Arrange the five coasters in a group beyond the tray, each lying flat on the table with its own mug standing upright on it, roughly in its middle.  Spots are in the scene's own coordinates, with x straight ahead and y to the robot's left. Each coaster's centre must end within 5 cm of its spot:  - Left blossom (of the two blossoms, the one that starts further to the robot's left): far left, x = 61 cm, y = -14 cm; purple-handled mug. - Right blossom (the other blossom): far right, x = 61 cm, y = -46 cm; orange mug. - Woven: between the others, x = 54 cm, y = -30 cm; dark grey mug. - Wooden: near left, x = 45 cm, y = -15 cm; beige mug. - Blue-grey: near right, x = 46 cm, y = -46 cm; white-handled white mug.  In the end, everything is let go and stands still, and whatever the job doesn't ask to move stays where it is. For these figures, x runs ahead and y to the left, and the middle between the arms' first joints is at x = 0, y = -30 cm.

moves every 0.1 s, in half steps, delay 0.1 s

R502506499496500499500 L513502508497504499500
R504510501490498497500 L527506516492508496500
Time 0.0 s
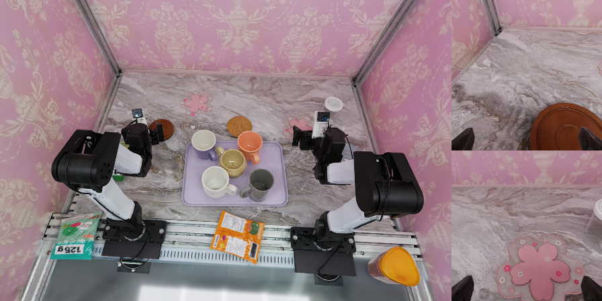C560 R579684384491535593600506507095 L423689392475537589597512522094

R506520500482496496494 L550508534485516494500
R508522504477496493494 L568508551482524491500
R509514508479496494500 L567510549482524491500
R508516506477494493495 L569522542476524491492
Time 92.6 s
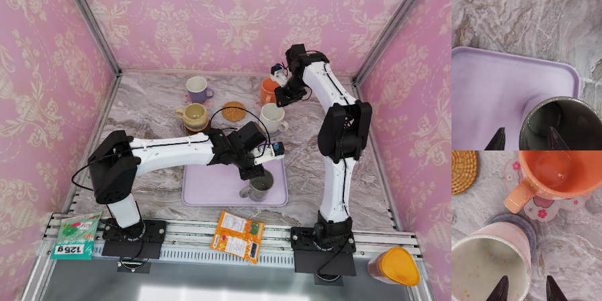C560 R557677407488597523589500546034 L532679338556582511516502401039

R513448483 L513548506498494501500
R514464487 L511534507498494501492
R513474489 L508520506498494501492
R512482492 L508514506498496501484
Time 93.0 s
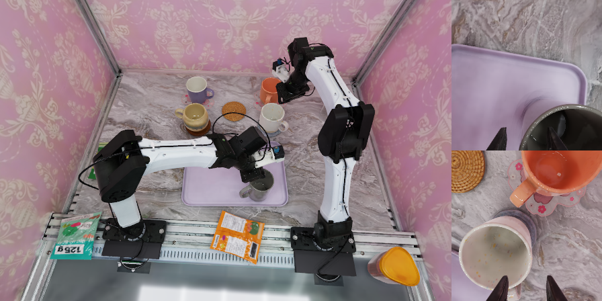C560 R558672405489597522589500545034 L533683338556582511516502401032

R509482497 L506514504496496501484
R510480499 L504514505496496501484
R508480499 L504514505496496501488
R508482499 L504512505496496501490
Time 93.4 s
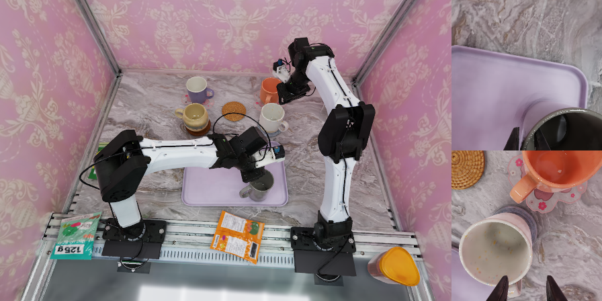C560 R558672405489597521589500546034 L534683338556582511517502401012

R506488500 L501510504499498503492
R504492501 L501510504499498503495
L501510504499498503495
L501494502
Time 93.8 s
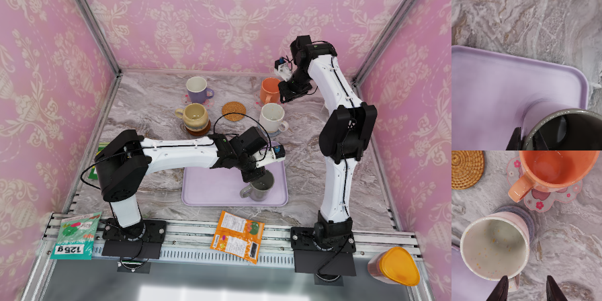C560 R559670405489597522589499546034 L534683338556582511517501402012

L498478501
R500504500 L496464499
L496454499
L497448499
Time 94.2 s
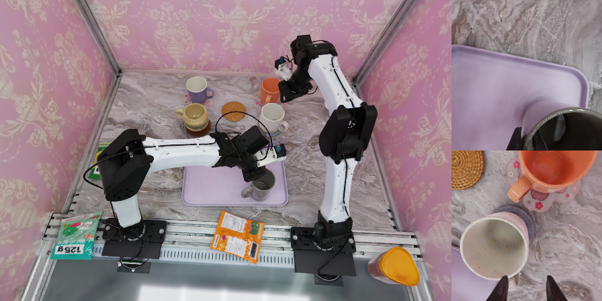C560 R559670405489597523589499546034 L534683339553584510518501402011

L502442499
L506436500504502492490
L511434502504502488490
L514430504506502485490
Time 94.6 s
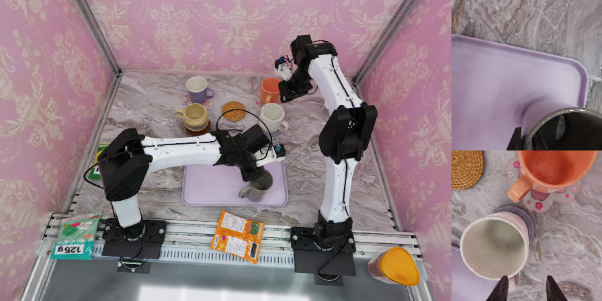C560 R559670405489597523589499546034 L532683338549587509519500402011

L514426504506502485490
L516420503506502485490
L518420504507502483490
L516426505507502483490
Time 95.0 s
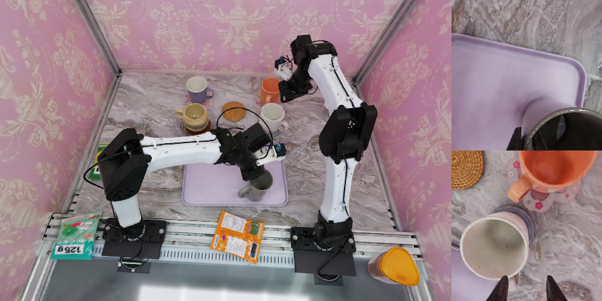C560 R559670405489597523589499546034 L532681338549587509519500402011

L514434504505502484490
L513434502505502484490
L515434501507504483490
L517434500507504483490
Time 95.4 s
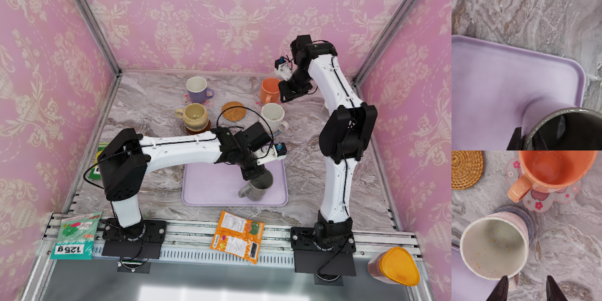C560 R559670405489597523589499546034 L532681338548587509519500402011

L515436501507502483490
L511442501506502485490
L506458500502502489490
L504480499502502493490
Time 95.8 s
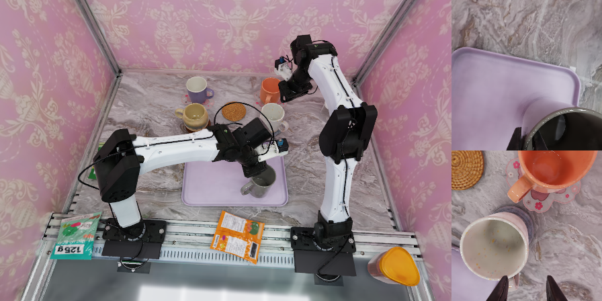C560 R559670405489597523589499546034 L534674339553584511519501402011

L503500497
L501510496
L499510498
L499510498
L499510498
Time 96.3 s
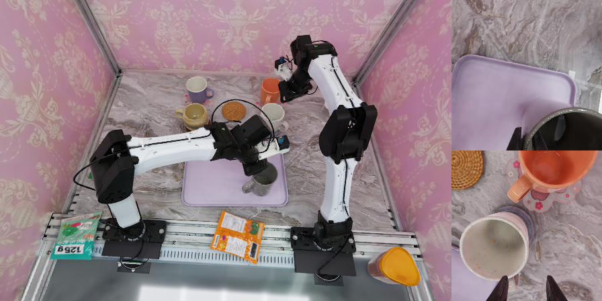C560 R559670405489597523589499546034 L534672339555583512518501402011

L499510498
L498510501
L498510501
L500510500
L500506500
L500504500
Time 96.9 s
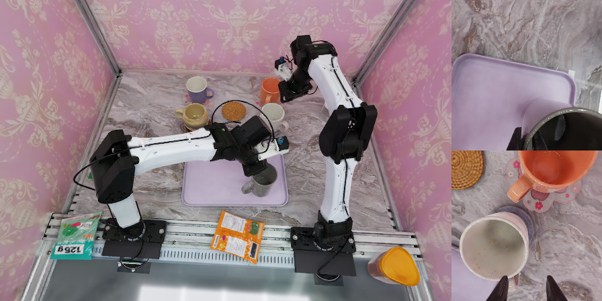C560 R559670405489597523589499546034 L534672338555583511518501402011

L501504502
L500504500
hold
L500504500
hold
hold
L500504500
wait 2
R508496487503502501500 L495504516499494503490
R519494475505504502500 L490504533499490503490
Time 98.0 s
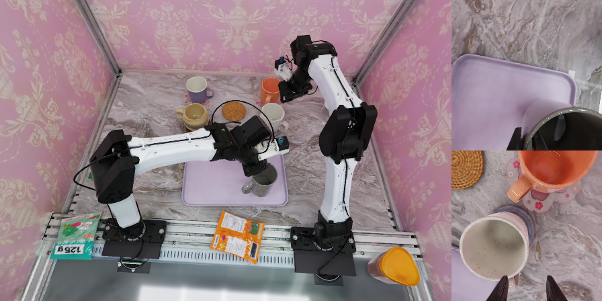C560 R559671405489597522589499546034 L534672339555583511518501402011

R533482455510510505500 L482502559499480503490
R542458450519512506500 L476498584500472500490
R541446452526514508500 L475492593500468500490
R539444455529514509500 L476488597502466499490
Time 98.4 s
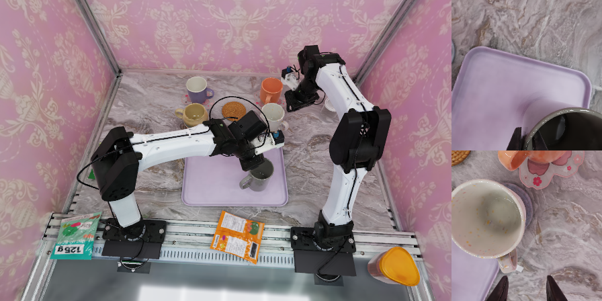C560 R566672395491597522591500541034 L531675346553584514525501403011

R538456455527514510500 L481482598503466497490
R539464453523516511500 L479480600503464497490
R528472469518512509500 L484480582503470497490
R526470470520510508505 L482480584504470499490
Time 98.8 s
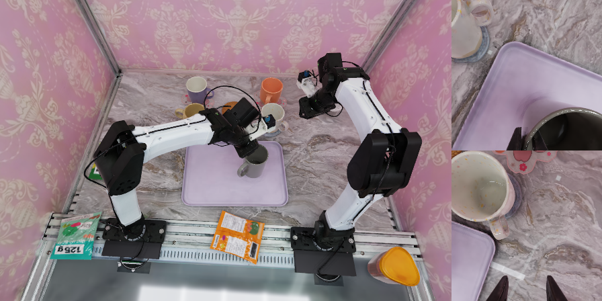C560 R575666383491594533595498532034 L527675361550584522541500409011

R525472468520510508505 L481482585504468499490
R532474453518512509500 L476480597504464499490
R524470466517510507500 L477484582503468501490
R519472475517508507500 L475484582503468501490
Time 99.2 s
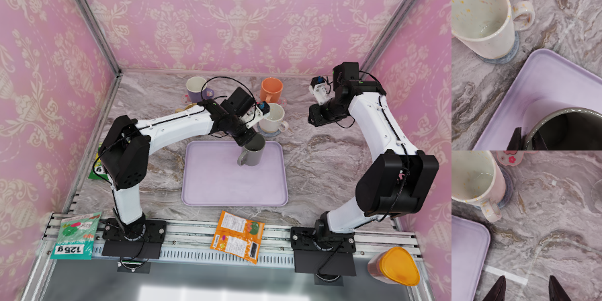C560 R581663375492591540597498526038 L524675373547583529552500415011

R516478478515504506500 L474486583503468501490
R520484472513506506500 L469486593501464502490
R512482481510504505500 L470486578503468501490
R507482489512500504500 L468486581503468501490
